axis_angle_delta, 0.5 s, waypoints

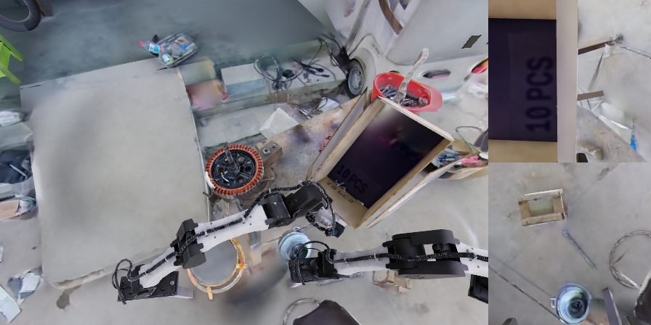R -102 -742 692, -6 -25 -97, -84 54 -9, 65. L 176 -336 787, 27 -81 -53, -34 43 -83, 6. Camera -96 -50 1529, 52 -3 -86, -9 -100 -2

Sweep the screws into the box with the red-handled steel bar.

right gripper: 6.6
left position: -3.2 7.0 9.0; rotation: -0.13 0.01 0.99 12.5; gripper: 0.0
